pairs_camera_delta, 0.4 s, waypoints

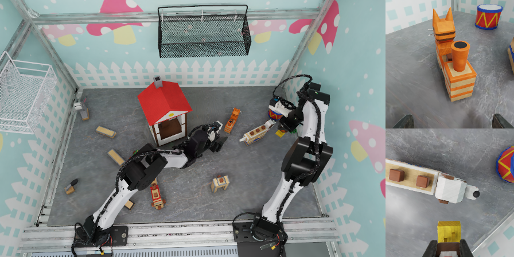R 388 -12 1001, -17 33 93, 72 -60 35, 23. L 126 23 1098, 68 -41 61, 70 62 -35, 76. Camera 986, 2 -51 -86

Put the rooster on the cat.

R: position x=-35 y=-33 z=-37 rotation rx=-2.7 ry=+10.3 rz=+16.2 grip=-23 | L: position x=-4 y=+7 z=-6 rotation rx=+0.9 ry=+0.2 rz=-1.2 grip=+1
